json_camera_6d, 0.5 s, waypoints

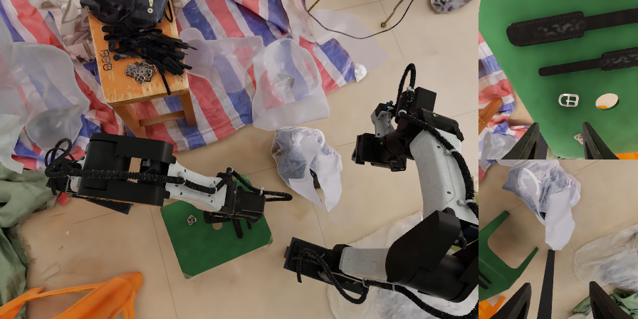R 317 -3 826, -9 21 97, 99 15 6, 58. L -68 122 909, -14 19 97, 12 98 -17, 43. Camera 1239, 9 -20 -98
{"right": {"position": [0.317, -0.003, 0.826], "rotation": [0.138, -0.965, 0.222, 0.986, 0.155, 0.058], "gripper": 0.058}, "left": {"position": [-0.068, 0.122, 0.909], "rotation": [0.984, -0.090, 0.154, 0.117, 0.978, -0.175], "gripper": 0.043}}

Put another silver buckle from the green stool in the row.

{"right": {"position": [0.317, -0.003, 0.826], "rotation": [0.138, -0.965, 0.223, 0.986, 0.154, 0.058], "gripper": 0.058}, "left": {"position": [-0.059, 0.133, 0.917], "rotation": [0.994, -0.015, 0.104, 0.035, 0.980, -0.195], "gripper": 0.044}}
